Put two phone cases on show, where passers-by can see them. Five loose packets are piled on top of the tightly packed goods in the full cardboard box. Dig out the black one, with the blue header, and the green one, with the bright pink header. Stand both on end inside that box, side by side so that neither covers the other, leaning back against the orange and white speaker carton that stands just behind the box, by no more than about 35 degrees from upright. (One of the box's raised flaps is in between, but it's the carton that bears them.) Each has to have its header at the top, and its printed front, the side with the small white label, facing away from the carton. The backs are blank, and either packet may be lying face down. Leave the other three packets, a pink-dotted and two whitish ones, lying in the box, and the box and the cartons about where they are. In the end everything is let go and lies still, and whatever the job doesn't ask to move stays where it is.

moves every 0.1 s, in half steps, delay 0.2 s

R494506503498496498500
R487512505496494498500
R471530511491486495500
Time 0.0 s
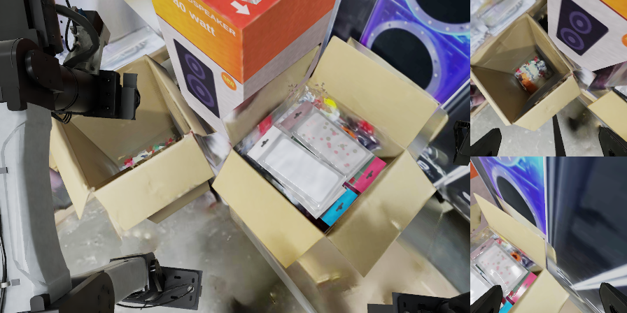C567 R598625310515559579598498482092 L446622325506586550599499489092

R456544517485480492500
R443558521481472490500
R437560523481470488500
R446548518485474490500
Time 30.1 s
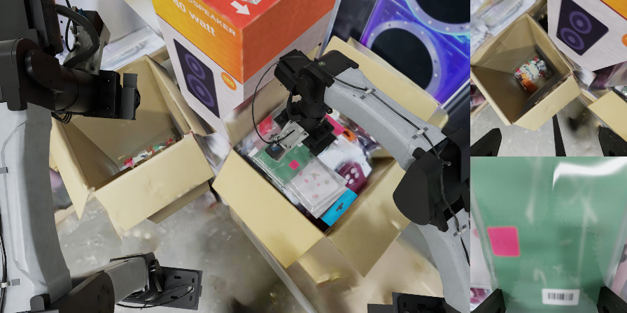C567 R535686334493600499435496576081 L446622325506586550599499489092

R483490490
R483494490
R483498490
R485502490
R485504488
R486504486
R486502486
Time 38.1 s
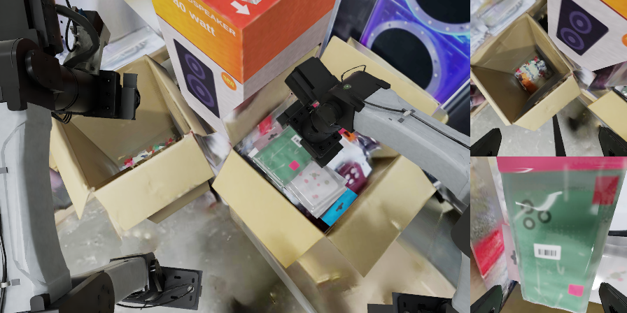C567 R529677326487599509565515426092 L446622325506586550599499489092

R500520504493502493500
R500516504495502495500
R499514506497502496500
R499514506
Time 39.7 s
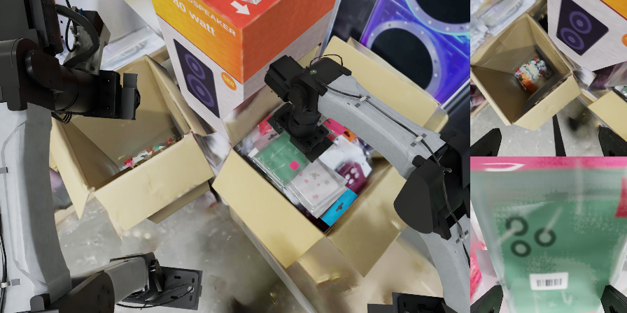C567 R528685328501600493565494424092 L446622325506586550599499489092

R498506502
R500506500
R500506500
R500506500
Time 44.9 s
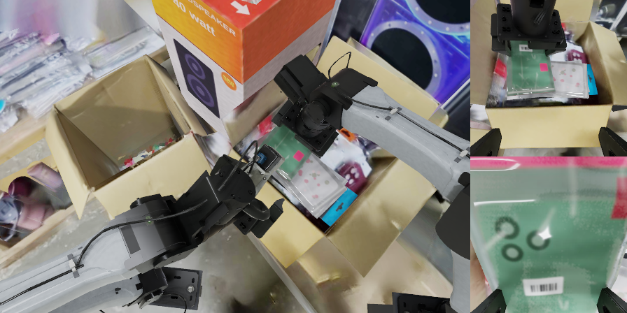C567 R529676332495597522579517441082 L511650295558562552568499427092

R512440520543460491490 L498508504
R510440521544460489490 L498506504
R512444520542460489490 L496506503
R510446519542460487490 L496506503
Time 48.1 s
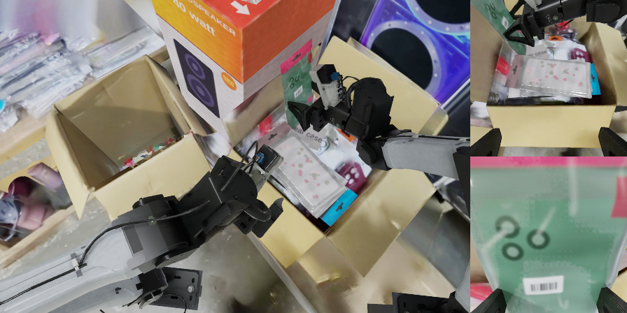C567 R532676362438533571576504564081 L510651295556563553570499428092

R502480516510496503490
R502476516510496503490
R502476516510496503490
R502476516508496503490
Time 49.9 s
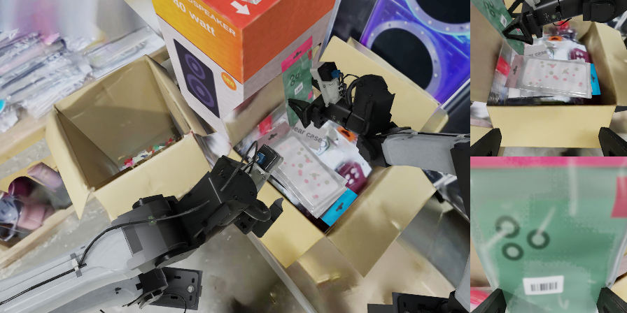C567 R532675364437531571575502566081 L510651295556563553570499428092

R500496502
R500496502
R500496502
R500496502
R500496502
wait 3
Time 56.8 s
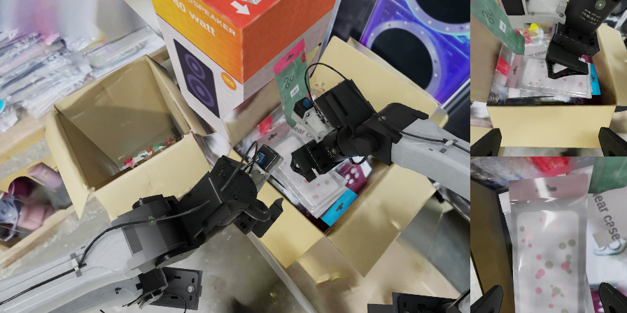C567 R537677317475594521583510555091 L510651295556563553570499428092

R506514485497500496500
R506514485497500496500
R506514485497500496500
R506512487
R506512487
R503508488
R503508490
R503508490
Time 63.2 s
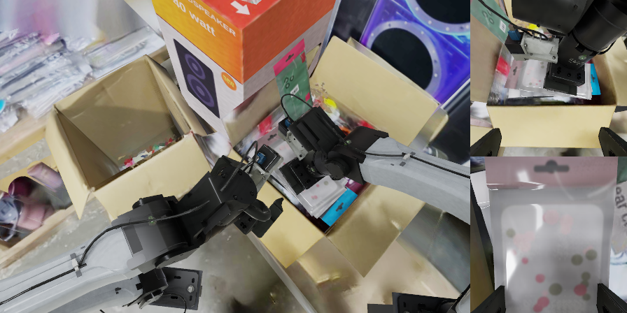C567 R534689315488595527583495556081 L510651295556563553570499428092

R567458532503488504490
R573460549505486507490
R556462541507486507490
R550462540507482507490
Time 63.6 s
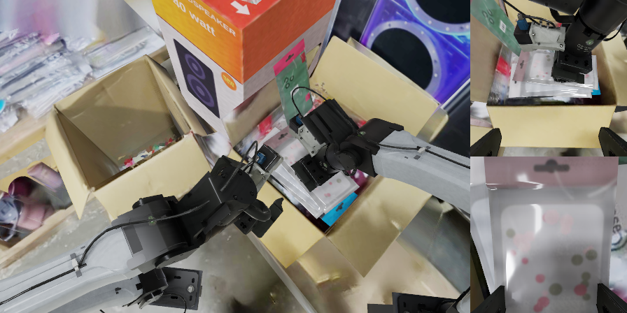C567 R545688318490597524582494557081 L510651295556563553570499428092

R553464545507480507490
R549464546507482509490
R550474552509484507490
R546482556511482507490
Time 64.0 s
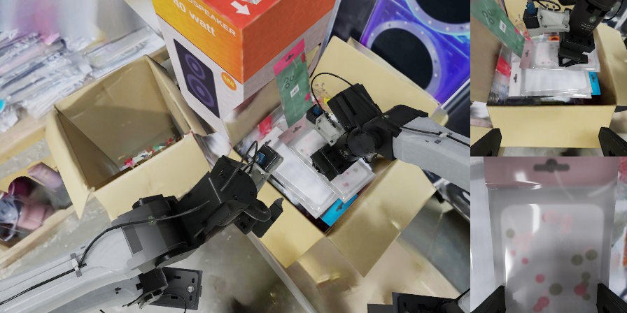C567 R555688323488597521579496561081 L510651295556563554570499428092

R532500550511482509490
R519516545509484509490
R506516531507488507490
R502518516505490507490
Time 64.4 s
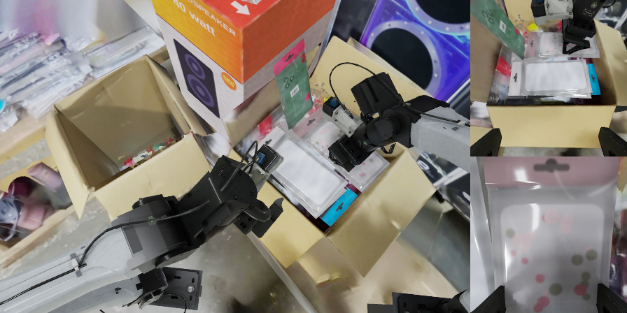C567 R562690329487596523576495564081 L510651295556563554570499428092

R501518512505494507490
R503520508501496506490
R503518506
R503512506502496504490
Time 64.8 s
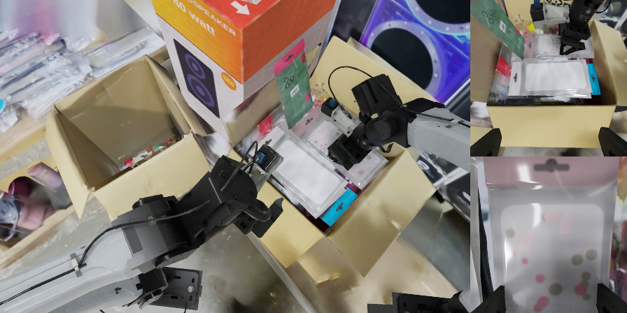C567 R562694331485596524574495567081 L510651295556563553570499428092

R503508508503496506490
R503508508503498506490
R503512508503498506490
R503508506
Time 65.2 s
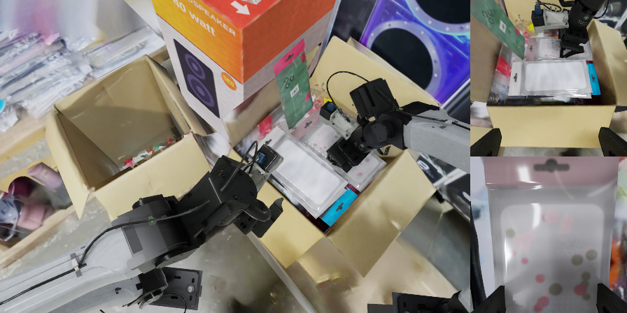C567 R562697331485596524574495567081 L510651295556563554570499428092

R503504506
R503504506
R503504504
R503504506
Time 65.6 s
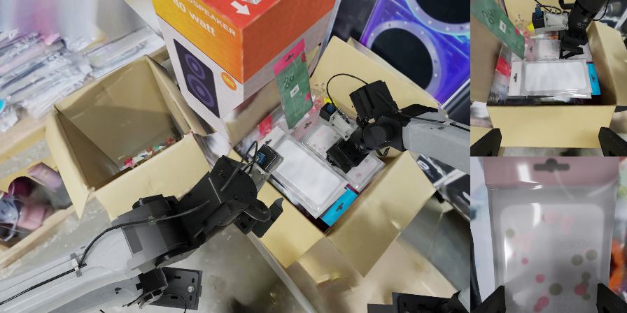C567 R562698331485596524574495567081 L510651295556563554570499428092

R503504504
R503504504
R503504504
R503504504
R503504506
R503504506
R503504504502498504514
R503502504502498504512
R503500504500498504508
R501496506
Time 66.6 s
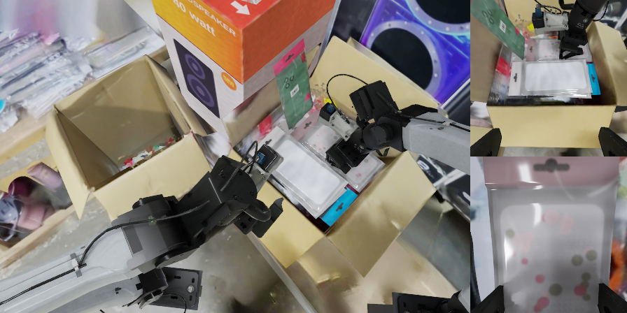C567 R562698331485596524574495567091 L510651295556563554570499428092

R501486506
R500476504
R496454503
R489432505503498506500
R467410506505500511500
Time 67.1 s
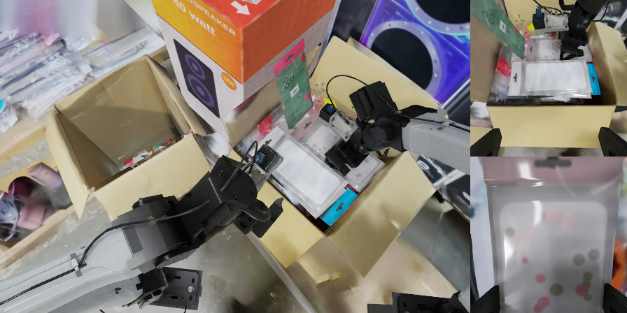C567 R562698329486597522574496567091 L510651295556563554570499428092

R444390510508502515500
R418388508510502521500
R405396501509502523500
R414414496505504523500
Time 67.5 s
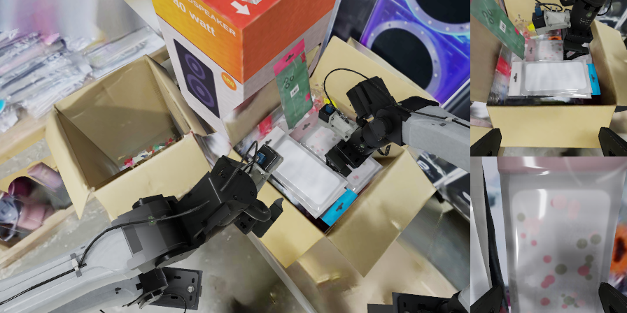C567 R558691326486598516574499567091 L510651295556563554570499428092

R420432493503504523500
R428440497504504521500
R434448496504504519500
R444454499504504517500
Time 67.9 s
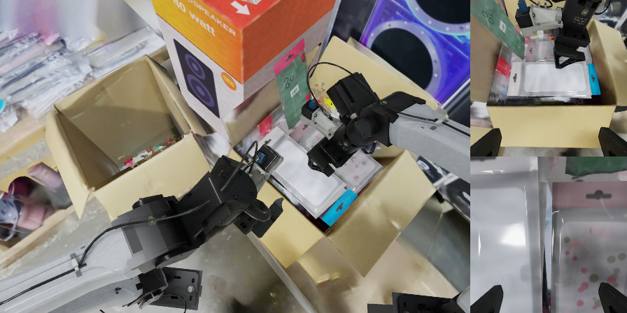C567 R545686323481597515574505567091 L510651295556563554570499428092

R454464501502502514500
R459468505505502513500
R463474506505502513500
R465478504505500511500
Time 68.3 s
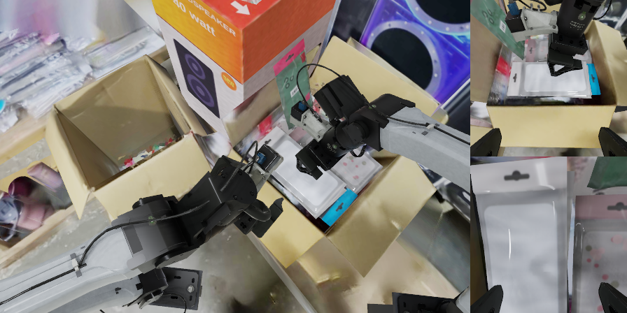C567 R540684321479597514575507566091 L510651295556563554570499428092

R467480506505500511500
R473480509505500511500
R473484509505500509500
R473488509503500508500
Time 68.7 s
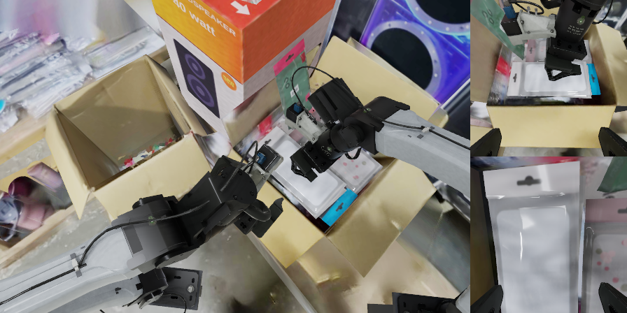C567 R537684319478596514576508565091 L510651295556563554570499428092

R475490509503498508500
R478486512505498509500
R480480514507500509500
R482480514505500509500
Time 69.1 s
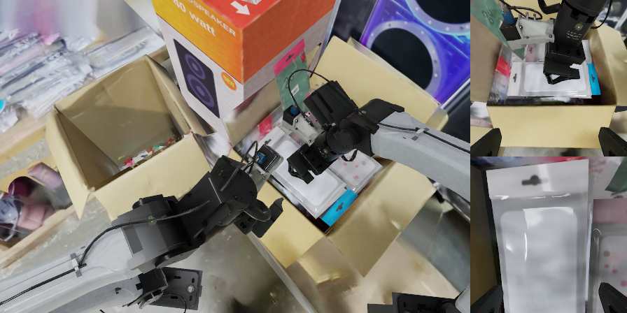C567 R536685319478597514576508565091 L510651295556563554570499428092

R484480512505498509500
R484480512505498509500
R484480512505498509500
R484480512505498509500
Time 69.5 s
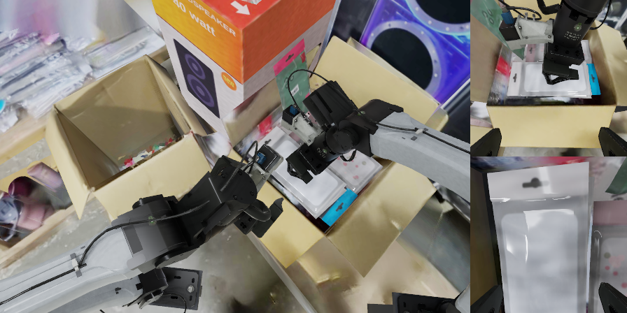C567 R536685319478596514576508565091 L510651295556563554570499428092

R484480512505498509500
R484480512505498509500
R486480512505498507500
R489482511505498507500
R493488507
R496490503
R498492502
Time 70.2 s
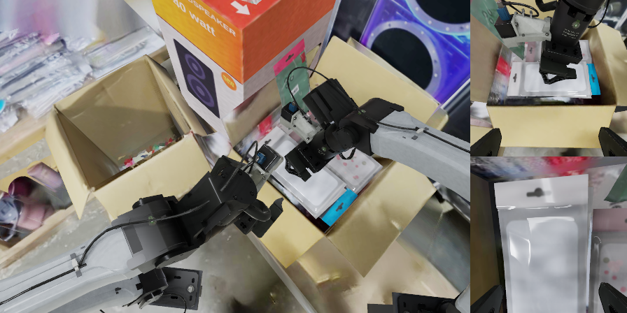C567 R534684320475596515575509565091 L510651295556563554570499428092

R498492502
R498492502
R498492502
R498492502
R498492502
R498492502
R500492502
R500492502
R500494502
R500494502
R500494502
R498498500
R498502500
R497510496500502500500
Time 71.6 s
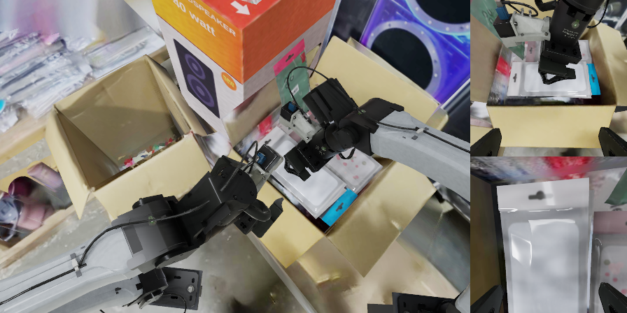C567 R534684320474595516575509565091 L510651295556563554570499428092

R495520491
R496532485
R500542480495502495500
R507548479493504493500
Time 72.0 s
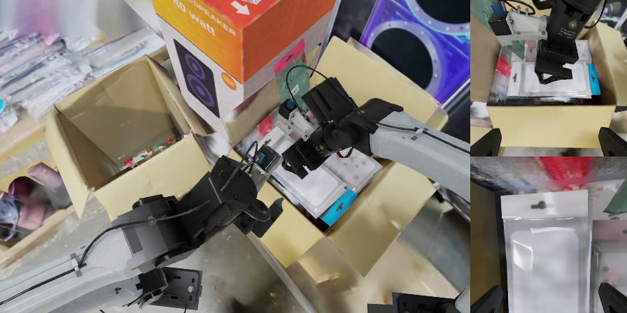C567 R531683322472594519574509566091 L510651295556563554570499428092

R508548481493504491500
R510544481493504489500
R510544481495504487500
R510544481498504486500
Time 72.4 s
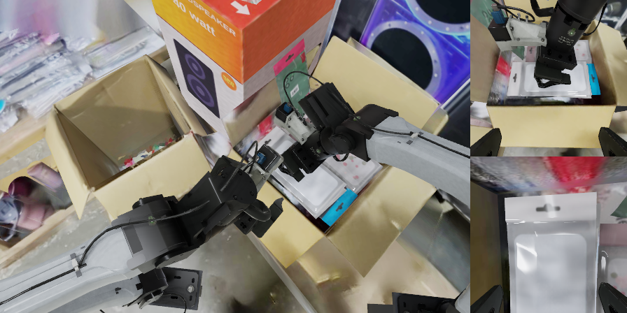C567 R530685321471594519574509567091 L510651295556563554570499428092

R512542481500504484500
R516542484502506480500
R518540488505506478500
R521540490504506480500
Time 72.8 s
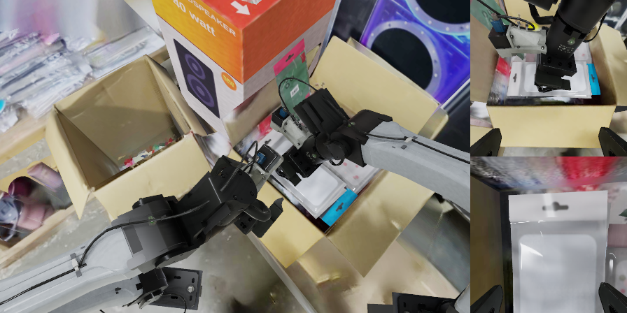C567 R529687319473594521574506567091 L510651295556563554570499428092

R523542493502506480500
R523546491500506482500
R521546490500506484500
R521548490498506486500
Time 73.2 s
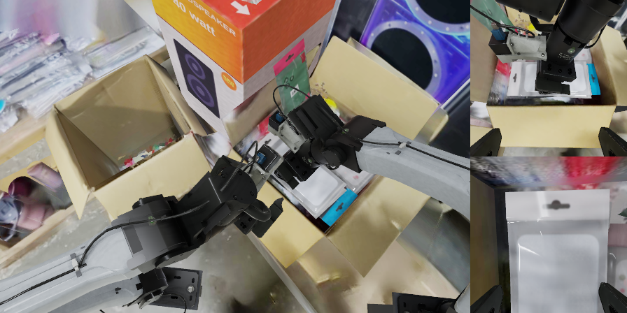C567 R529688320478594525574500567091 L510651295556563554570499428092

R524548489495506487500
R521546490495504487500
R522542488495504489500
R522540488495504489500
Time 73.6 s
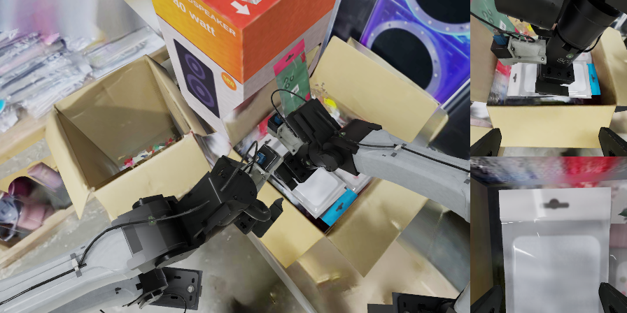C567 R529690320479594526574498567091 L510651295556563554570499428092

R522536488495504489500
R520534488495504489500
R520534488495504489500
R519534490495504489500
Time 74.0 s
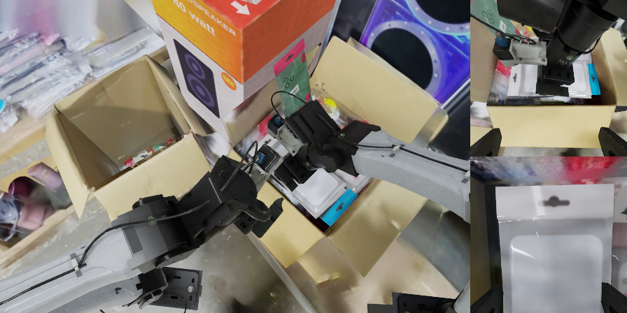C567 R529691320479594526574498567091 L510651295556563554570499428092

R519534490495504489500
R519534490495504489500
R519532490495504489500
R519532490495504489500
R517528490497504492500
R515524490497504492500
R513522491497504494500
R511518491497502494500
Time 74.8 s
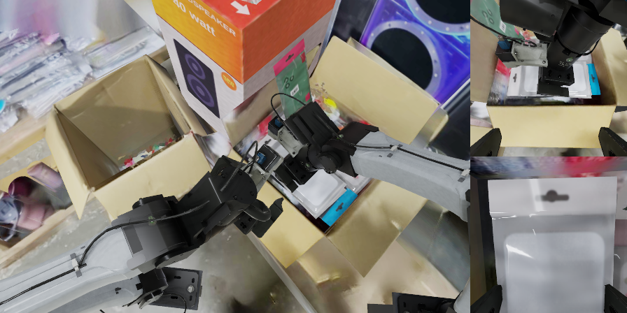C567 R530693320481595526575497566091 L510651295556563554570499428092

R511518491497502494500
R511518491497502494500
R511518491497502494500
R511518491497502494500
R511518491497502494500
R509514493
R506508497
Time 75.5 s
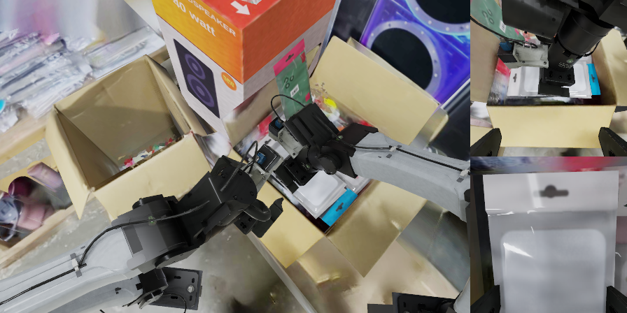C567 R531694319483595526575496566091 L510651295556563554570499428092

R504504498
R504504498
R504504497
R504504497
R502504496
R502502498
R502502498
hold
R502502498
R502504498
R504504498
R504504498
R504504500
R504504500500500500477
R504504500500500500477
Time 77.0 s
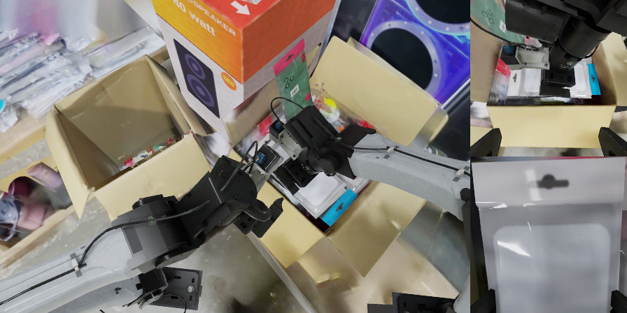C567 R531695319484595525575495566091 L510651295556563554570499428092

R502504498500500500487
R502502498500500500487
R502492500502500502487
R502482502503500504490
R506466503507500507490
R507448505511500509490
R523436511511500511490
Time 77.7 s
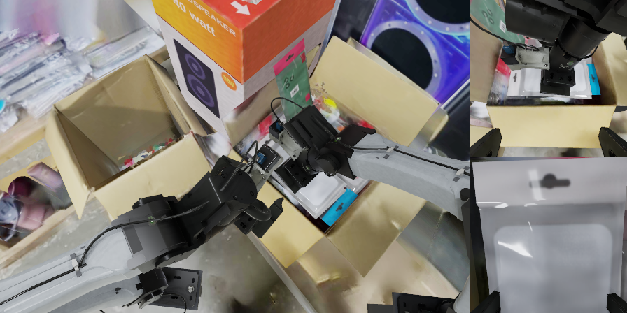C567 R532695319484595526575495566082 L510651295556563554570499428092

R534424520514500514490
R553428532513498512490
R572438541509498509490
R577454547505496505490
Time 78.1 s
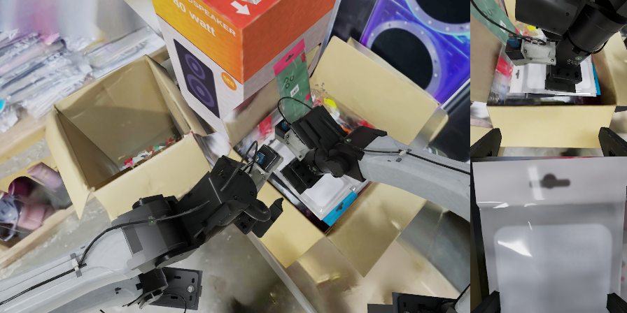C567 R538690320482594529577495564082 L510651295556563554570499428092

R575464545502494502490
R550466538503490504490
R540468549503490504490
R536470557503490504490
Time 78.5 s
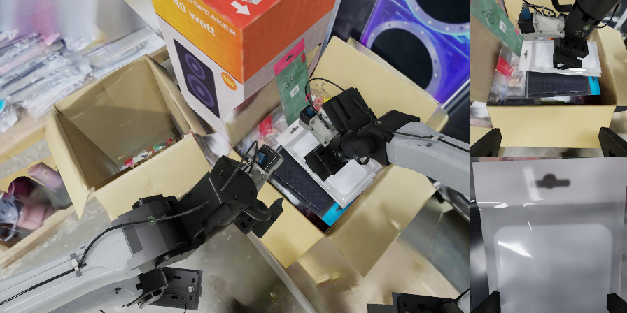C567 R550690325486595526578494563082 L510651295556563554570499428092

R528474556503492506490
R525492545503492504490
R516500538503492504490
R512500536503492506490
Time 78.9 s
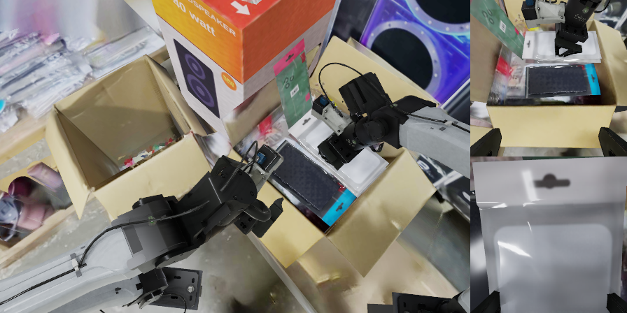C567 R557689330486596524577495564082 L510651295556563554570499428092

R506498535505494507490
R500494532507494509490
R494490532509496509490
R497496528507496507490
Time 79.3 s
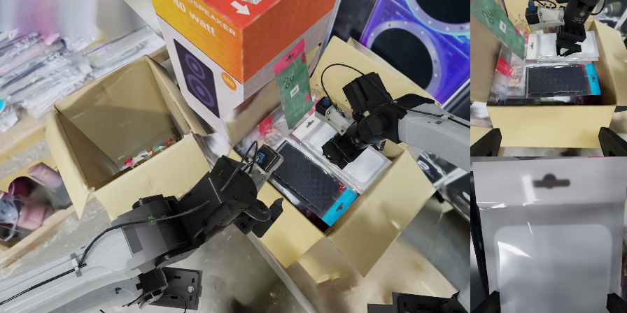C567 R559694331487597522575495566082 L510651295556563554570499428092

R499494524505498507490
R502498520505498507490
R502504520505498505490
R502504516503498504490
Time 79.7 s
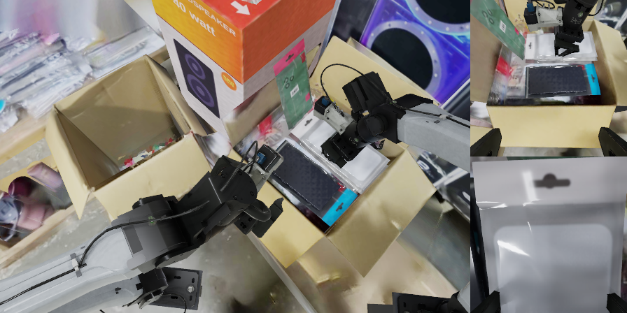C567 R558694333485596523575495566082 L510651295556563554570499428092

R505504513
R505506511
R505506511
R507504509
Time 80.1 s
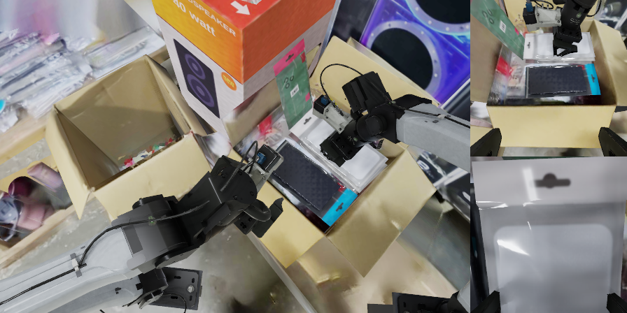C567 R558695334485596524575495566082 L510651295556563554570499428092

R507504509
R507504509
R507504509
R507504509
R507504509
R505504507
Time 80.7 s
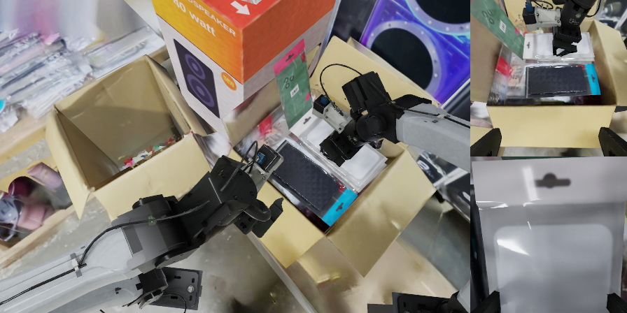C567 R558695334484596525574495567082 L510651295556563554570499428092

R505504505
R505504505
R505504505
R505504505
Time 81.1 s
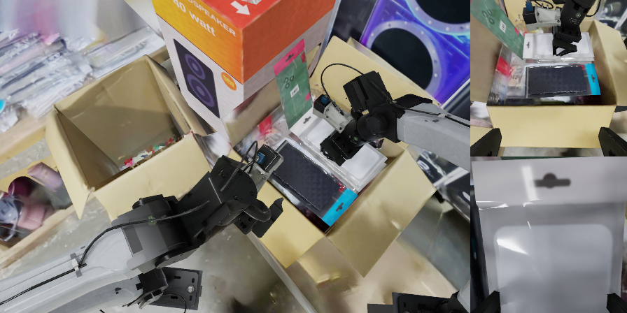C567 R558695334483596524574496567082 L510651295556563554570499428092

R505504505
R505504505
R505504505
R505504505500500500514
R505504505500500500511
R504502502500500498508
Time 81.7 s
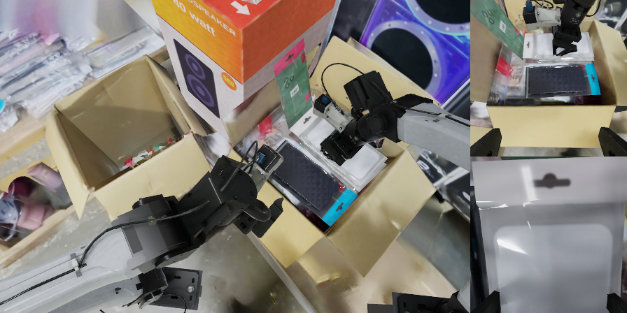C567 R558695335483595524574497567088 L510651295556563554570499428092

R498494500
R498488500502500498500 L500500502
R496482500504500500500 L502500502
R496466500508500501500 L503502504
R496450502512500503500 L507504507500498500500
R501426494519500506500 L513510510494486497500
R506400487525500509500 L516516514490474497500
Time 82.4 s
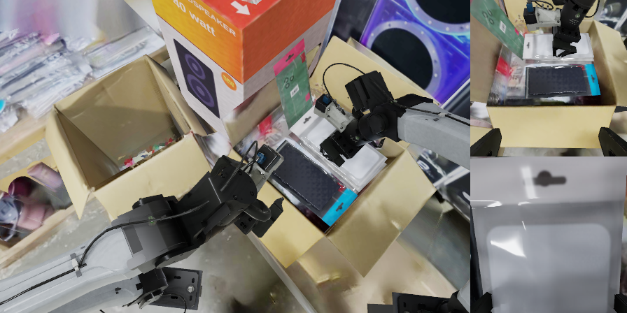C567 R558696335482596524575497567092 L511651296557562554570499428092

R518378470529500513500 L519518524485456490500
R529370459530500518500 L522512533482440484500
R542376435526498521500 L526506539480426480500
R546384421523496523500 L529504544479418475500
